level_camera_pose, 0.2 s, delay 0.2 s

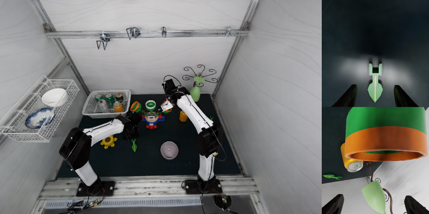R 99 635 578, 17 80 58, -47 -45 76, 87. L -195 817 423, -4 98 19, 98 0 22, 54. Camera 882, 0 76 65, 100 0 0
R525659395517580558453455576087 L451704356496598519598500522054

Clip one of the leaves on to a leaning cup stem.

R525659395517580558453455576089 L450713358496598521597499523054
